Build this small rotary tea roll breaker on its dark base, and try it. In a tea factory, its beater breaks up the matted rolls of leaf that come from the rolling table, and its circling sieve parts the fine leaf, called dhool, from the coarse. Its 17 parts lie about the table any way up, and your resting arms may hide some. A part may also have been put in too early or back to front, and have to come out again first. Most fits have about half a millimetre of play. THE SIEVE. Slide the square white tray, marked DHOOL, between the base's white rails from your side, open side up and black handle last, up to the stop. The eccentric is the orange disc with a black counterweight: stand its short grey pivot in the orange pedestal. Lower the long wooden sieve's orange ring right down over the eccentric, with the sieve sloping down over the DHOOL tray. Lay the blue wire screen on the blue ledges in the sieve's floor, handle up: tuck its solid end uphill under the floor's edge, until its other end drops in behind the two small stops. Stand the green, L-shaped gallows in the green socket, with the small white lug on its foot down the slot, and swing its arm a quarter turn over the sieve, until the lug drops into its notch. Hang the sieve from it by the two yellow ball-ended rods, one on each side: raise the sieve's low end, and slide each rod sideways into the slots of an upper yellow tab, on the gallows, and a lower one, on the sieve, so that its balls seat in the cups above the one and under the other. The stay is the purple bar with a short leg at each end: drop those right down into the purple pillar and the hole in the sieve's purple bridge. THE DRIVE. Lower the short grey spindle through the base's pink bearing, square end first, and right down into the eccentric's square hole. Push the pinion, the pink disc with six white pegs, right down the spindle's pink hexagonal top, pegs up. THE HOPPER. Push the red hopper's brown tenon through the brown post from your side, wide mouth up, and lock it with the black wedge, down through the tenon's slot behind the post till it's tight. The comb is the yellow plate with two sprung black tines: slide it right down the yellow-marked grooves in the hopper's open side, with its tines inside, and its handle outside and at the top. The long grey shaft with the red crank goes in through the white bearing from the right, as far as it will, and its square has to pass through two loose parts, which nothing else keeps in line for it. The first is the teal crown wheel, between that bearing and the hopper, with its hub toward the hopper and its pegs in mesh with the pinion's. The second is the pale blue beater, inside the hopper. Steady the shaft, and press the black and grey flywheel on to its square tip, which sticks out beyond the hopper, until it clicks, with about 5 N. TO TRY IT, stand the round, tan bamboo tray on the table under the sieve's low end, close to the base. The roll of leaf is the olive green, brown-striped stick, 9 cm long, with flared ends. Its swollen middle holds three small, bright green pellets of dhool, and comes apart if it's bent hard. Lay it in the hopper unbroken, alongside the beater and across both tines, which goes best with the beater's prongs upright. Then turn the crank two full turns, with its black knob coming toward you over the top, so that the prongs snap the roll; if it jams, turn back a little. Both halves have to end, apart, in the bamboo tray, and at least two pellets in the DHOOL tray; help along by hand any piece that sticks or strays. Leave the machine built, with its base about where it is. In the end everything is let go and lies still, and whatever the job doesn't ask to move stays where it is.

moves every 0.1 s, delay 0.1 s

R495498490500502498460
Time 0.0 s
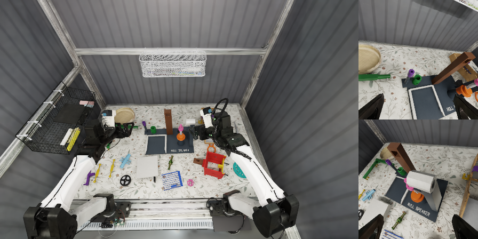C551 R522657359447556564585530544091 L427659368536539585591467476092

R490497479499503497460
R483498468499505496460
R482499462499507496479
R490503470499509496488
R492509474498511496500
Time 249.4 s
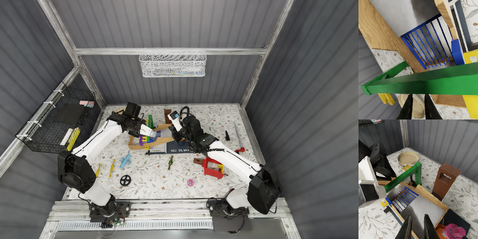C551 R487659362435542564570500571016 L448680372520589542462546420014

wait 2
L500491501
L499480502
L499475502500499500523
L498476501499499500523
L496489496494495501513
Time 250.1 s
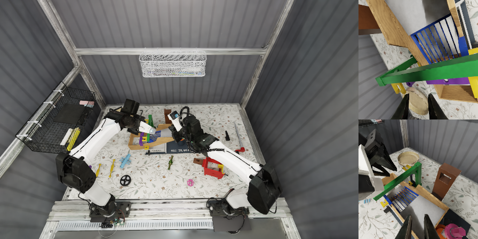C551 R487659362435542564570500571016 L448672373521587545463550421036

L494496493491492501500
L492501492488487500500
L490505491485482500500
L486506489484478500500
L483506488483476500500
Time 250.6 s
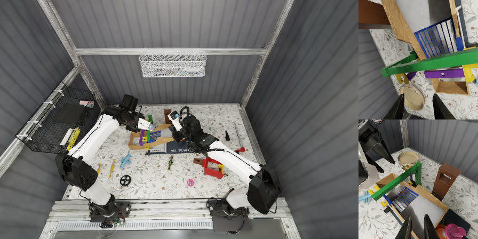C551 R487659362435542564570500571016 L447669372519590540471544415036

L480507485483474500500
L478508484482473500500
L477511482482473501500
L476512481482473501500
L475514480482473502500
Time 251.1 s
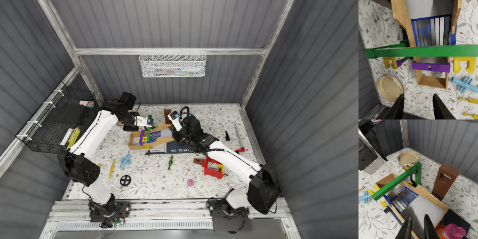C551 R487659362435542564570500571016 L440669367511595528500528404036

L474514479483472502500
L473515479483472502500
L473516478483472503500
L472520477483472503500
L472524475482473504500
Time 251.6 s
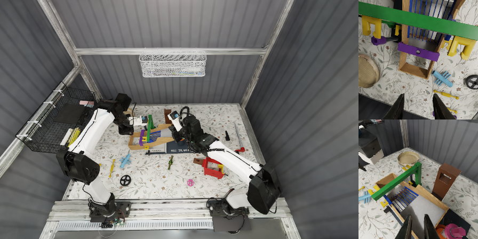C551 R487659362435542564570500571016 L430672362505599516531514406036

L471527473481473504500
L470525473482473504500
L470525474483473505500
L471526473483473505500
L472526473483474506500
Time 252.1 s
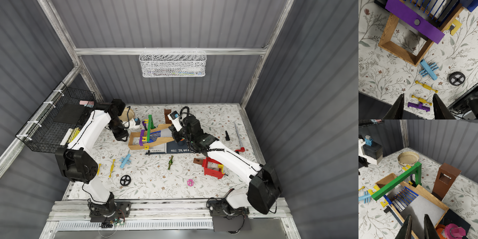C551 R487659362435542564570500571016 L419681355501600500559499419036

L472526473483474506500
L473526474484474506500
L473528474483474507500
L474529475483475507500
L475530477483475508500
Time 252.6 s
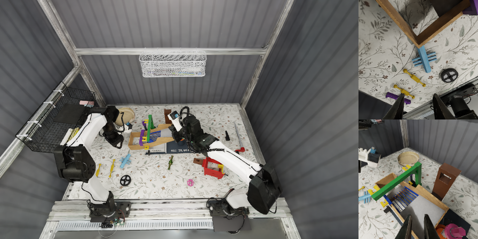C551 R487659362435542564570500571016 L409690347500599484581491442036

L476531478483475508500
L478531480483475508500
L479531481483475509500
L481529482484477509500
L486521485487483508500
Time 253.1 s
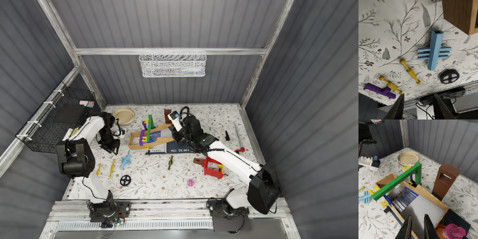C551 R487659362435542564570500571016 L402701341502595469595489471036

L488518486487485508500
L490516487487486507500
L490517485486486507500
L491514486488488506500
L492511486489490506500
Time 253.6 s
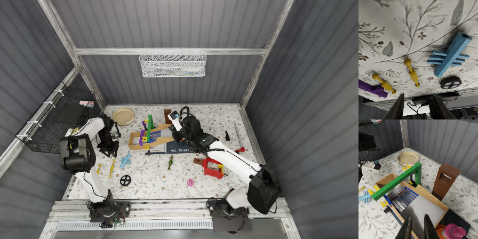C551 R487659362435542564570500571016 L398707340503592462599492488036

L493510487489491506500
L494511486488491506500
L494512486487491505500
L493511486487491505500
L494509486488492505500
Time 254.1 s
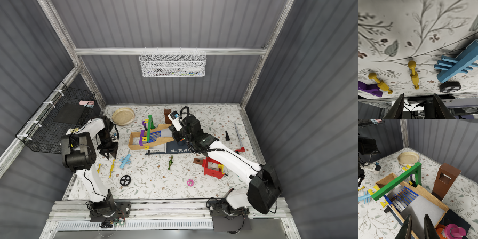C551 R487659362435542564570500571016 L397710339504590457600495499036

L495506487490495504500
L497502489491497504500
L497501489492499503500
L497501489492499503500
L497501489492500503500
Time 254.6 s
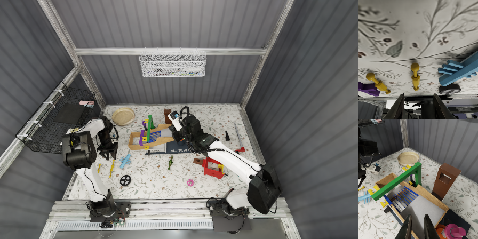C551 R487659362435542564570500571016 L396711338505589456600497504036

L498501489492500502500
L499499490494500501500
L500497493495500500500
L500497495
L500498498
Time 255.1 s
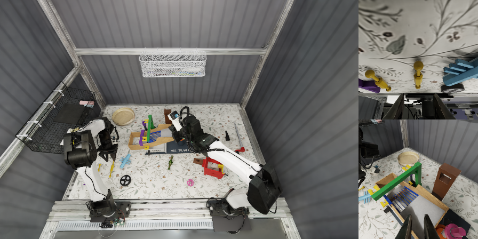C551 R487659362435542564570500571016 L396711336503586450600499504036

hold
hold
L500500502
L500500502
hold
